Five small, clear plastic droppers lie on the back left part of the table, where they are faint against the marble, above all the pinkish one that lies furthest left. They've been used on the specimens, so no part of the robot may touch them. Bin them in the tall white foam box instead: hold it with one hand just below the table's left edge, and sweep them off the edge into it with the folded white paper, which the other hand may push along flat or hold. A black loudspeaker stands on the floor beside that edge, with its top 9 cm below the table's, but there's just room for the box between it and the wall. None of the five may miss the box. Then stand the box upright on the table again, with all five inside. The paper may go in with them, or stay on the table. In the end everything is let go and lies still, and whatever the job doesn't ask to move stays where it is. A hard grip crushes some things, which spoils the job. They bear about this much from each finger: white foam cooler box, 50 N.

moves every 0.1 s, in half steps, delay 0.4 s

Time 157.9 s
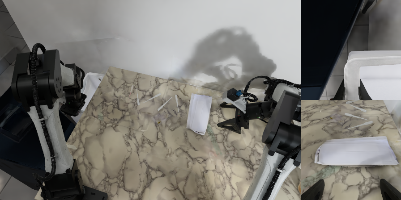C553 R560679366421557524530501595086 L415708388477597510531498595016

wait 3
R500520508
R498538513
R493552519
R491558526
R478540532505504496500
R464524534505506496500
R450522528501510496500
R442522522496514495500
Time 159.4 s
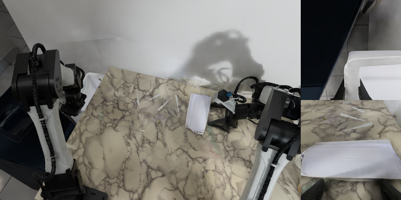C553 R551686371419553525530500595086 L415708388477597510531498595016

R450522528493514485500
R449522526493512485500
R449522524494512487500
R451522523494512487500
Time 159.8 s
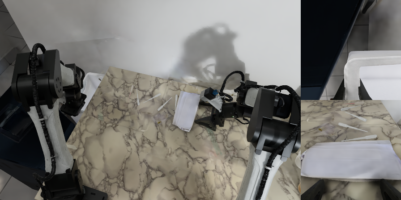C553 R540686374419552528533500595086 L415708388477597510531498595016

R450524521494512487500
R450524521493514485500
R448524522493514485500
R448524522493514485500
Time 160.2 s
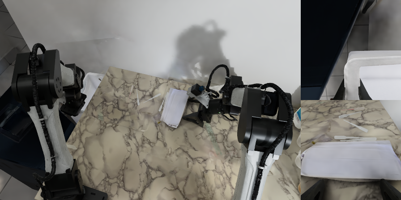C553 R529686378419552528533500595086 L415708388477597510531498595016

R451526523494514487500
R451526523494514487500
R452526527494514487500
R450526529495514489500
